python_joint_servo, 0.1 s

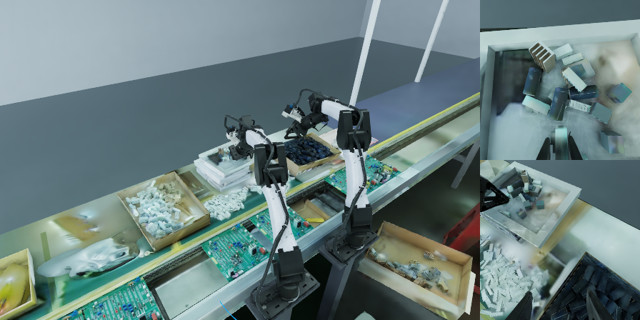R joints -28 122 112 -53 -41 -53, 495 -291 187, 61 44 -66, 58 -81 0, 49. L joints -23 140 128 -42 -12 -18, 578 -52 109, 62 -2 -79, -2 -100 1, 15. Camera -310 550 824, 67 -48 -56, -58 -82 0
right.servo_j([-0.482, 2.125, 1.947, -0.933, -0.721, -0.920])
right.gripper.move(0.049)
left.servo_j([-0.408, 2.449, 2.232, -0.733, -0.218, -0.322])
left.gripper.move(0.015)

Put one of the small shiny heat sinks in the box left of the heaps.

left.servo_j([-0.390, 2.303, 2.215, -0.780, -0.200, -0.311])
left.gripper.move(0.009)
